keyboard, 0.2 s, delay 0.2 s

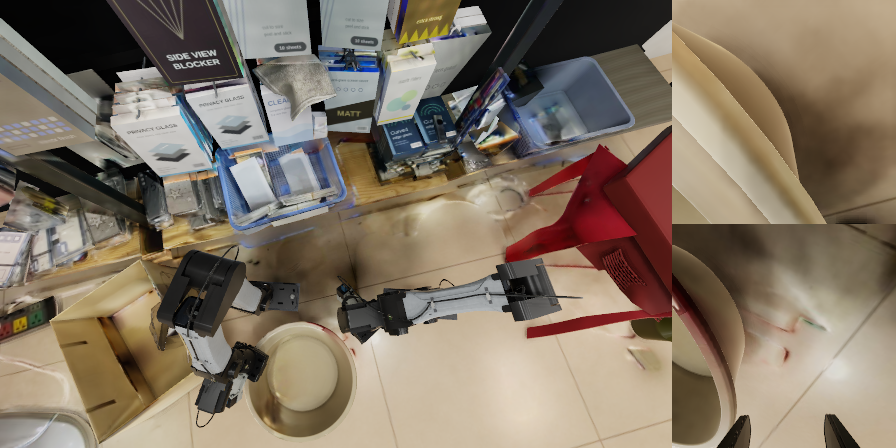R 60 866 -35, -25 95 -22, 73 33 60, 46. L -221 918 -130, 23 97 -12, -89 26 38, 5. Camera 1031, 0 96 29, 100 0 0

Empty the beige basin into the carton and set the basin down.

L> d4 f12 w4 i1 q1 l1 x5
